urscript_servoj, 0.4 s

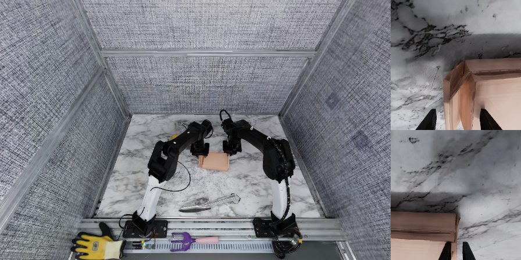R joints 24 123 100 -67 -2 30, 374 -129 49, -1 3 -100, -10 -99 -3, 12. L joints -34 131 111 -67 7 -26, 366 35 46, -2 -13 -99, -13 -98 13, 44. Camera -124 72 881, 64 0 -77, 0 -100 0
servoj([0.4200, 2.1488, 1.7483, -1.1611, -0.0381, 0.5193]) # right
rq_move(222) # right
servoj([-0.5851, 2.2791, 1.9288, -1.1724, 0.1218, -0.4579]) # left
rq_move(135) # left

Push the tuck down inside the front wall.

servoj([0.3891, 2.0876, 1.7192, -1.1657, -0.0928, 0.4970]) # right
rq_move(224) # right
servoj([-0.5808, 2.2921, 1.9391, -1.1877, 0.1267, -0.4547]) # left
rq_move(134) # left
